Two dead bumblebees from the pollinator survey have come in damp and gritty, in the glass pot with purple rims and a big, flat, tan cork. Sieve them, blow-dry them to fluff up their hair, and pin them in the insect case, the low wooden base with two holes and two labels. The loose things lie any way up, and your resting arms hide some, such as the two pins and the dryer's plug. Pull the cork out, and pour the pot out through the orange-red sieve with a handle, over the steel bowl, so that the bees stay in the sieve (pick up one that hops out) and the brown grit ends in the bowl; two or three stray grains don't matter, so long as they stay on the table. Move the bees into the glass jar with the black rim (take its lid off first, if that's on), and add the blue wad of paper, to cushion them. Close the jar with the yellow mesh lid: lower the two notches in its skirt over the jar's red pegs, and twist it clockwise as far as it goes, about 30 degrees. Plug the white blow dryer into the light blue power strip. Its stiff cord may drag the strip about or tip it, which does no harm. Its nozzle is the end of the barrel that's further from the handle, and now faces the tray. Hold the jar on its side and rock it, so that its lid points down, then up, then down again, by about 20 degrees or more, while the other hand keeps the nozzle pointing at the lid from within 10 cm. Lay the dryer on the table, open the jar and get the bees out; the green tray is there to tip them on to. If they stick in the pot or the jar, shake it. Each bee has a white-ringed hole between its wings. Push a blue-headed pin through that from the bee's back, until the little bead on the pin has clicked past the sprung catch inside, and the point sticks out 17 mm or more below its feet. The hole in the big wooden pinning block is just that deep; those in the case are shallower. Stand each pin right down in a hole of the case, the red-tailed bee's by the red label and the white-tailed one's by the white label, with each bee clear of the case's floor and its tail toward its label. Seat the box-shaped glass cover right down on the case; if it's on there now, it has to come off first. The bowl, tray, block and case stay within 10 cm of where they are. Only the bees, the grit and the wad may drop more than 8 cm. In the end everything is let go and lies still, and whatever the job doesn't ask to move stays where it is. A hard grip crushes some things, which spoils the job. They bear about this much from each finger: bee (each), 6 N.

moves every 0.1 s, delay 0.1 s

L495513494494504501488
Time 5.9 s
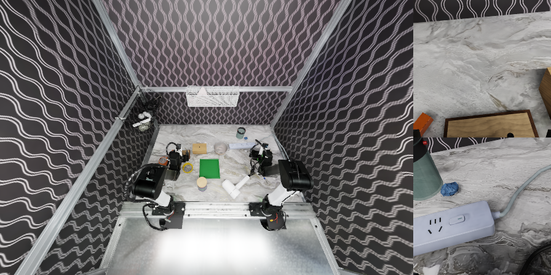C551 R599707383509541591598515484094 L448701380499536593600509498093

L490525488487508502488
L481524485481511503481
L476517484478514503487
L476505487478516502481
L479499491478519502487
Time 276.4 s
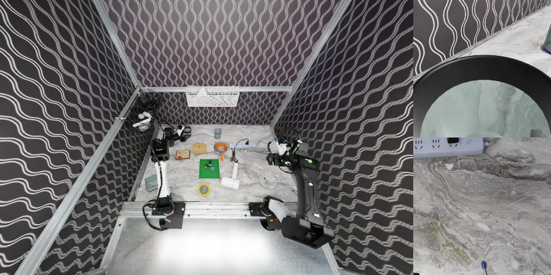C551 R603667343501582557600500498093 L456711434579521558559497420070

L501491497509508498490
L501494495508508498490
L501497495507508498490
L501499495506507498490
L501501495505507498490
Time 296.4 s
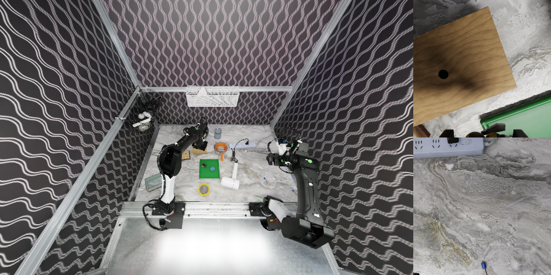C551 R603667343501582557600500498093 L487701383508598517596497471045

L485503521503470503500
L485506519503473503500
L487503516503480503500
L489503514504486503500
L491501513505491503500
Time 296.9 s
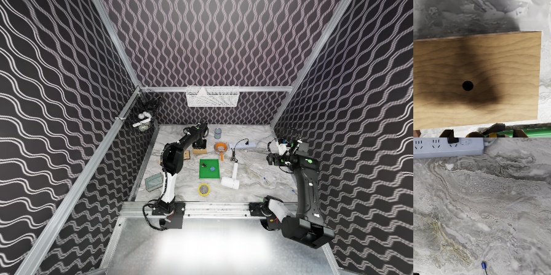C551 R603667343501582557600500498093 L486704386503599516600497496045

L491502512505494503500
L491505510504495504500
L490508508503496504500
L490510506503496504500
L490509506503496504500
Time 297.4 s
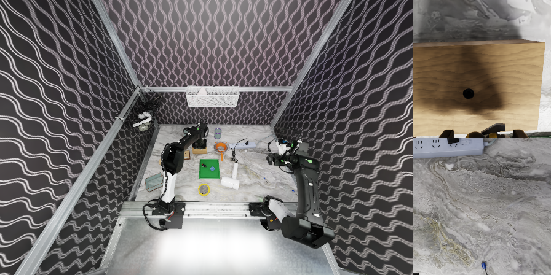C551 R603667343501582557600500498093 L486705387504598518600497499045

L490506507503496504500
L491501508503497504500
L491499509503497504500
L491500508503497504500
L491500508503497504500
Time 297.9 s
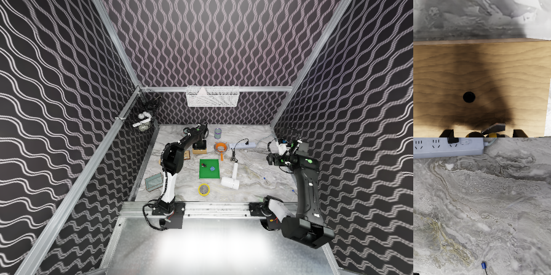C551 R603667343501582557600500498093 L485707386503598518600497499045

L492499507503497503500
L494499505502497502500
L497499504
L499499502
hold
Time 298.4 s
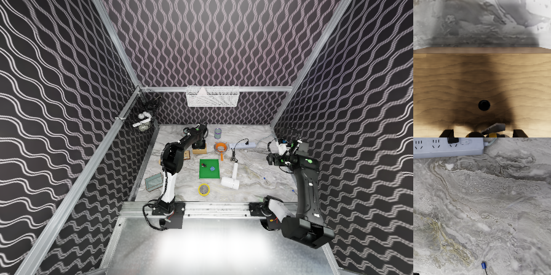C551 R603667343501582557600500498093 L483708388499598520600500502045

L501498501
L501498501
L501498501
L501498501
L501498501
L501498501
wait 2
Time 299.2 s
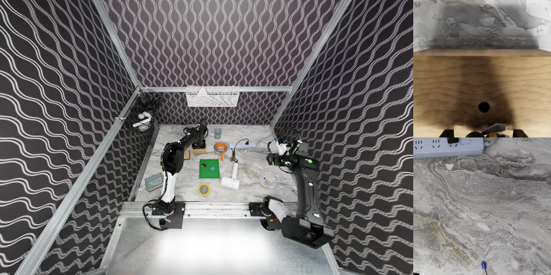C551 R603667343501582557600500498093 L483707389499598521600500502045

hold
hold
L500500499500501500514
L500500499500501500514
L500500499500501500508
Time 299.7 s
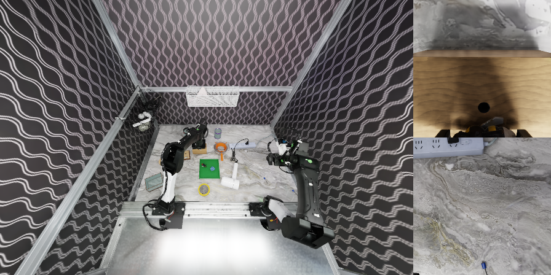C551 R603667343501582557600500498093 L483707389499598521600500502054

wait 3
L501489495
L501478492
L502469496502501500500
L505459502507501500500
L506459504515501500500
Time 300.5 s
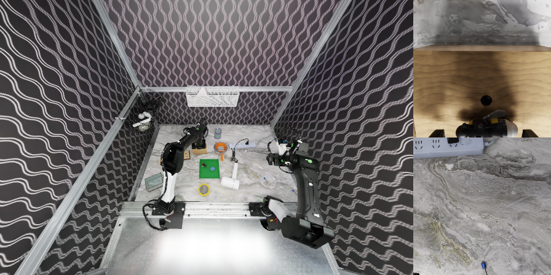C551 R603667343501582557600500498093 L483704389499598521600500502058

L505462502521500500500
L504469496526500501500
L504474495529500501500
L505479496531499500500
L505478500533498499500
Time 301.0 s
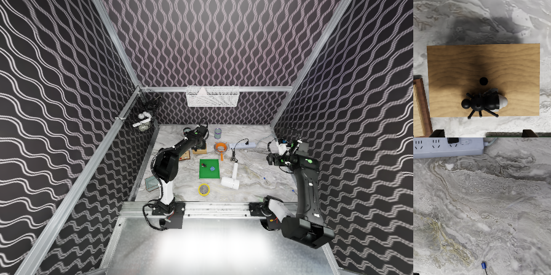C551 R603667343501582557600500498093 L483698384498592540600502500058

L506478502535497498500
L506477502536497498500
L506478501536497497500
L505477500536496496500
L505480498537496496500
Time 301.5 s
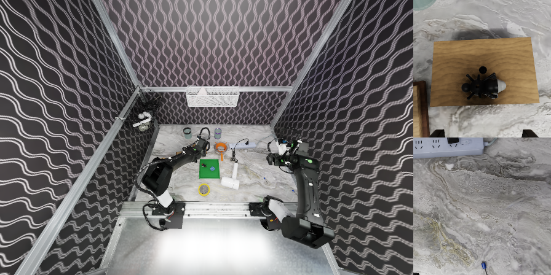C551 R603667343501582557600500498093 L484699378498575566600504499058

L504481496537497496500
L503485495537497496500
L503484496536497495500
L504478502531497494500
L504480504526497494500
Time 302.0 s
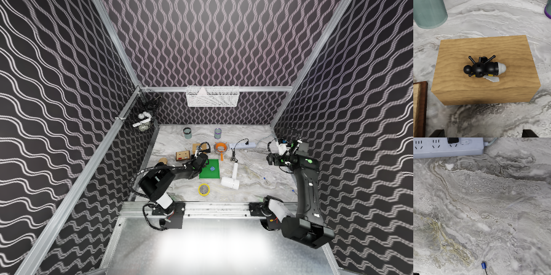C551 R603667343501582557600500498093 L483704372498549587600505499058

L503484504521497495500
L501490500517497496500
L501494497514498497500
L501494497513499497500
L500495497512499497500
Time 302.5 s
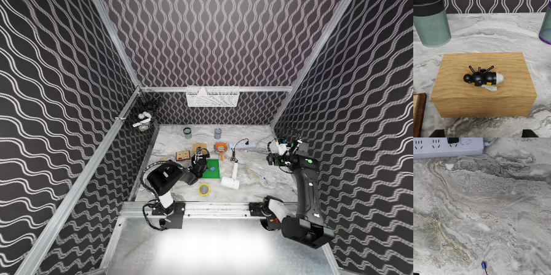C551 R603667343501582557600500498093 L484704372498533594600503501058

L501496496511499498500
L501496496510499498500
L501493496509499497500
L500491497507499497500
L500491498505499498500
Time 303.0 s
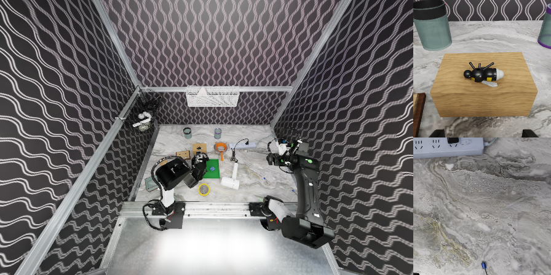C551 R603667343501582557600500498093 L484706371498525597600502502058

L501493498504499498500
L500495497
L500496497
L500498497
hold
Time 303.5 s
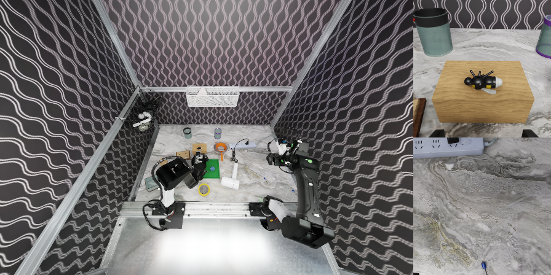C551 R603667343501582557600500498093 L484704371498521598600500502058

hold
hold
hold
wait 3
L500506511493499501500
L501511522488496500500
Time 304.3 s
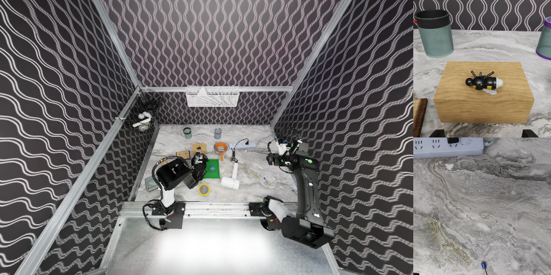C551 R603667343501582557600500498093 L484704370497521598600500503058

L503507532489497499500
L502502535492498498500
L500503529494500499500
L501505521495502500500
L502507518496502499500
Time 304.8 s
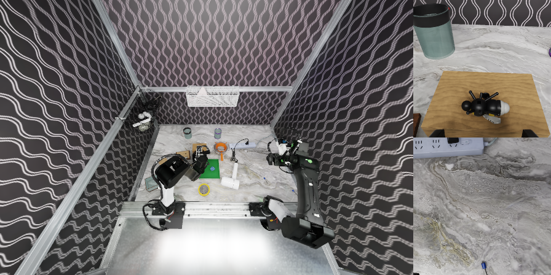C551 R603667343501582557600500498093 L484704381492529596600501508058

L502506516498502499500
L502504516
L502501513
L503497513
L502498514
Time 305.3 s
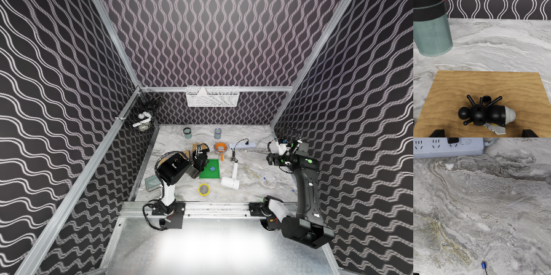C551 R603667343501582557600500498093 L483707385492531595600502507058

L501499515
L501501515
L501501513
L501501509
L501501506
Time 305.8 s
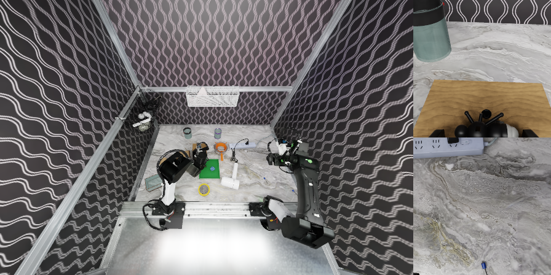C551 R603667343501582557600500498093 L483707388493530595600501508058

L501501505
L501501505
L501501505
L501501505
L501501503
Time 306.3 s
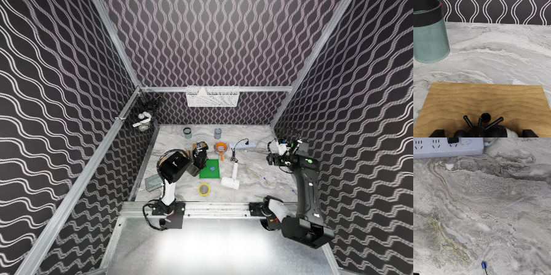C551 R603667343501582557600500498093 L483707389493530595600500507058

L501501501
hold
L500501500499500500485
L500501500499500500485
L500501499499500500492
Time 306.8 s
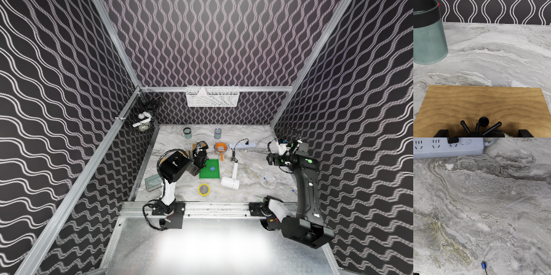C551 R603667343501582557600500498093 L484707390494531595600500506049

L500502499
hold
L499502499
L499497494
L499492489
L501476481
L503460474
L503461480
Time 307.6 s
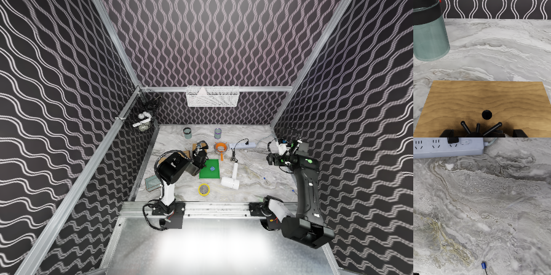C551 R603667343501582557600500498093 L483706387494534594600503505045

L500471489504499498500
L495491495502497499500
L494499497501497500500
L495495498502497499500
L495493498503497499500
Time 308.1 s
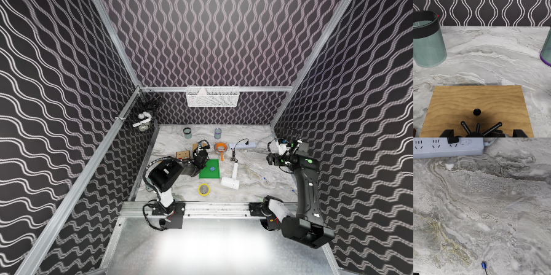C551 R603667343501582557600500498093 L485699383497534594600502503045

L496493499503498499500
L498492500503498498500
L500490501503499498500
L501490501503500498500
L502491501503500498500
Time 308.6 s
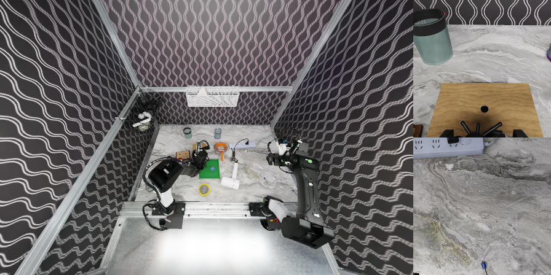C551 R603667343501582557600500498093 L484699383494533594600503505045

L502494501
L501498500
L501501500
hold
hold
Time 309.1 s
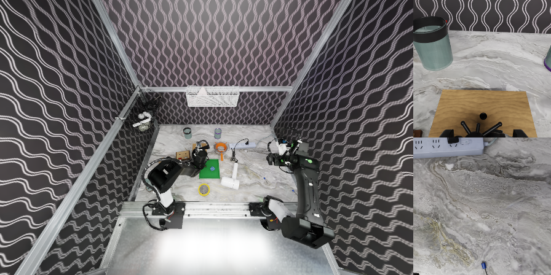C551 R603667343501582557600500498093 L484697383494531595600501506045

L499505500496503507500
L498509499493506513500
L498507499490508519500
L499503501488511522500
L499499503487512524500
L501497505486512524500
L502499504485513525500
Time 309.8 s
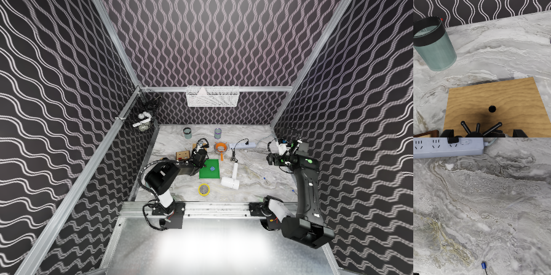C551 R603667343501582557600500498093 L483696383494539592597523496045

L501503502484513526500
L499505501484513526500
L498504500484513526500
L498502501485513525500
L498501502485513525500
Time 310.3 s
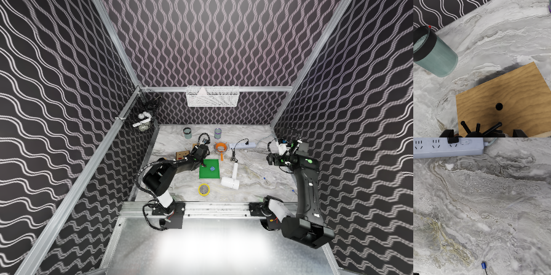C551 R603667343501582557600500498093 L483696385493550586587546481045

L498501502485513525500
L497502502484513525500
L497505501484512525500
L496509501483512526500
L496514500482512526500
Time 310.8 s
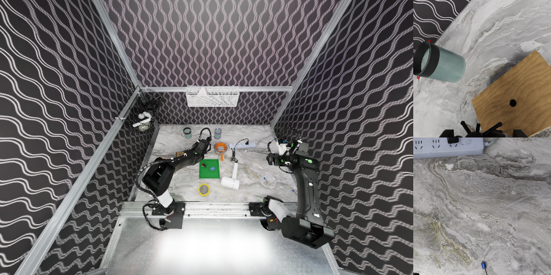C551 R603667343501582557600500498093 L483692386489557581568564464045

L494516500481512527500
L494515500482511527500
L495513501483511527500
L494512501483511527500
L493512500483511528500
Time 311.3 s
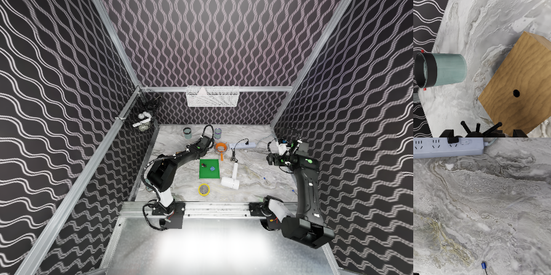C551 R603667343501582557600500498093 L483693388482565574543573446045

L492512500483511528500
L492512500483511528500
L493512500483511528500
L493512500483511528500
L493512499483511528500
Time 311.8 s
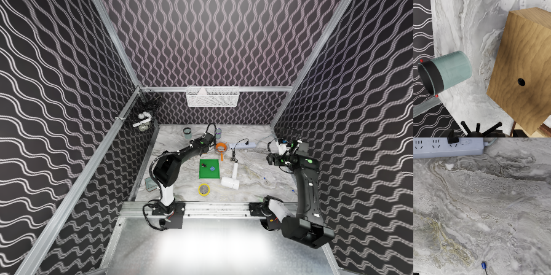C551 R603667343501582557600500498093 L482693390472568567514572432045

L493512499484510529500
L493512498483511529500
L494511498483511529500
L494511498483511528500
L494510499483511528500
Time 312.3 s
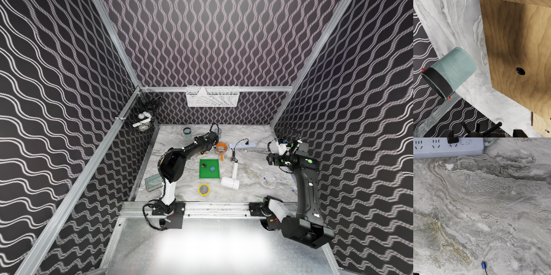C551 R603667343501582557600500498093 L481694392460567562486562423045

L494511499483511529500
L494512498483511529500
L494512498483511529500
L494512498483510529500
L494511499483510529500
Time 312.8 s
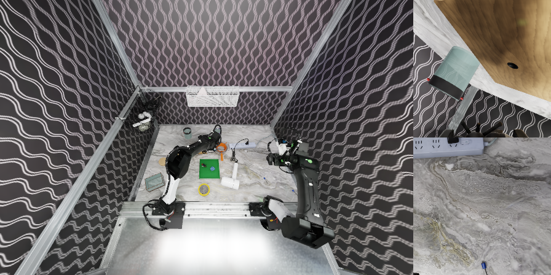C551 R603667343501582557600500498093 L481696393449562559461544419045

L494511499483510530500
L494512498482511530500
L494513498482511530500
L495516498484510527500
L496518498486508524500
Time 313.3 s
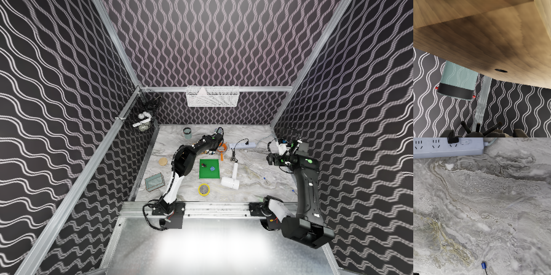C551 R603667343501582557600500498093 L481698395440555558442520421045

L497516497488505518500
L497516497491503513500
L497515497493502510500
L496515496494502509500
L497518496494501508500
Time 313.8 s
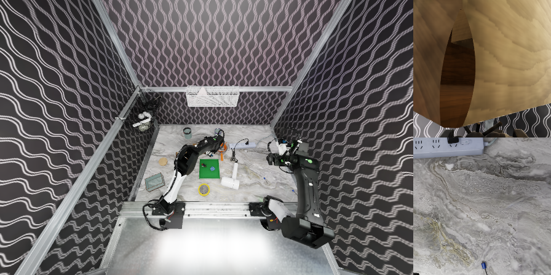C551 R603667343501582557600500498093 L481701396436550559436509423045

L496521495493501508500
L495524493493501508500
L495521493493501507500
L495518493493501507500
L496515494493501507500
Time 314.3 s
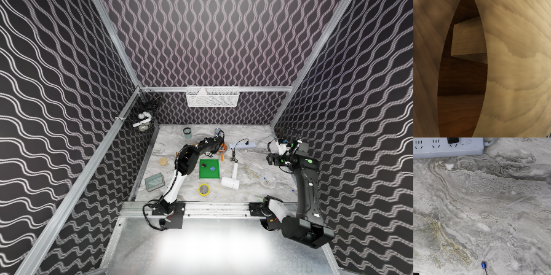C551 R603667343501582557600500498093 L481703396436550559436508424045

L496515494493501507500
L495515493493501507500
L495515493493501507500
L496514493493501506500
L496509494495500505500
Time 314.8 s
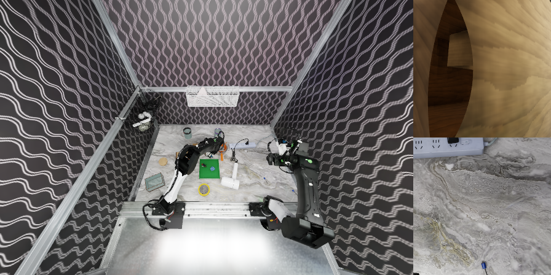C551 R603667343501582557600500498093 L481705396435550558435505424045

L497503496497500503500
L498501497498500502500
L499501498
L499501499
hold
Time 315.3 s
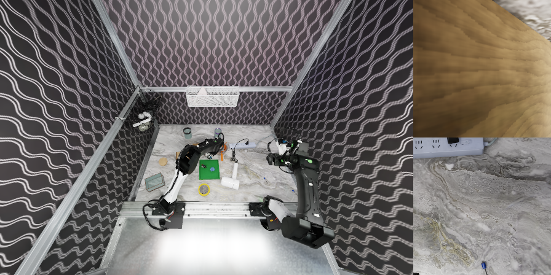C551 R603667343501582557600500498093 L480706394434549557435500424045

hold
hold
R500511496493498498491 L500501500499500500514
R500523492486495497491 L500501500500500500514
R501533490480493496482 L501501500500500499508
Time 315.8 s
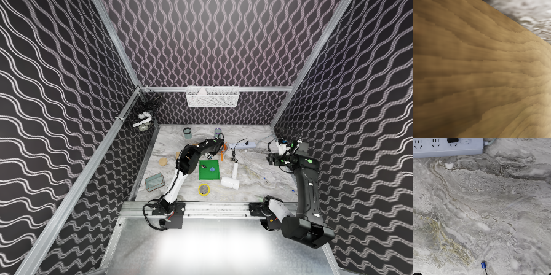C551 R603668342501583556600500499087 L479707394433549556435499424054

R500537490477491496482
R500537489476491495482 L506492493
R500536488476491495482 L511485485
R500535487475491495482 L515482483500499495500
R501534487475491494482 L517479486500497491500
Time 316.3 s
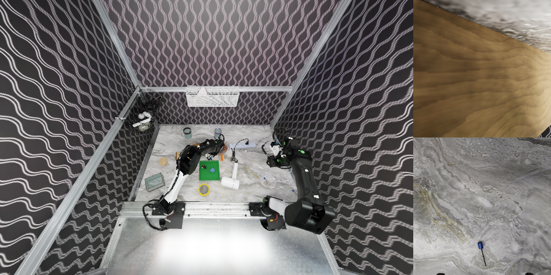C551 R603681341499595532600498509054 L481707392433549556435497424058

R501534487475491494482 L509479494500494483500
R501532487476490494485 L501482498499491477500
R502531486476491494490 L494485499498489474500
R501531486475491495495 L492480500499488471500
R500531485474491495500 L494475502501489469500
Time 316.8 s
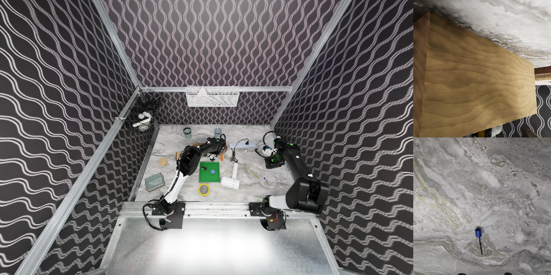C551 R603694339502600504598497520028 L483706388438562548439501420058

R499531485474490495500 L497474501501489468500
R500519488482492496500 L498478500501490468500
R501507490489495497500 L498483500500490468500
R502498491494497498500 L498487499499490468500
R501497492495498498500 L499486501500490468500
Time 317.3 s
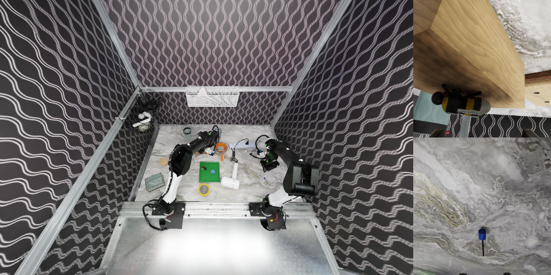C551 R602704337505598483596499528027 L479702388454580538453514413058

R501497492495498499500 L500484501501490467500
R500497492495498499500 L501482502502490467500
R500497493495498499500 L501482503502490467500
R500499494496499499500 L502481504502491467500
R500500496 L502482504502491467500
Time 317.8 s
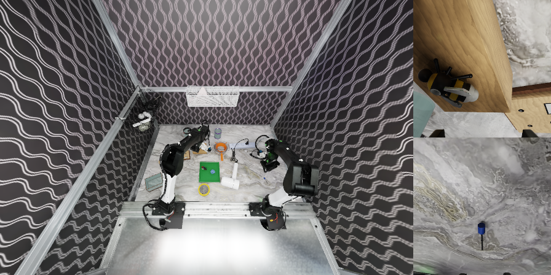C551 R602703336507598481595499530027 L474702387476593527471520406058

R500501497 L503482503502491467500
L503481504502491467500
L504480505503491467500
L504480506503491467500
L504480506504491467500
